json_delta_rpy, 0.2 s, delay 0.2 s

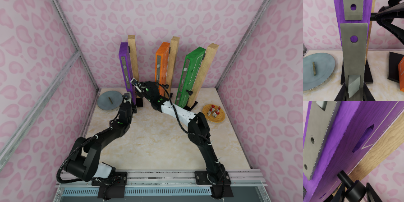R 518 150 281, 81 58 -13, 55 -66 51, 31. L 427 204 211, 97 3 -25, 2 -100 -1, 20. Camera -111 59 883, 63 0 -78, -1 -100 0

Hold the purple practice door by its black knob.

{"right": {"grip": 0.00}, "left": {"position": {"x": 3.3, "y": 0.4, "z": -4.0}, "rotation": {"roll": 0.1, "pitch": -1.3, "yaw": 0.1}, "grip": 0.00}}
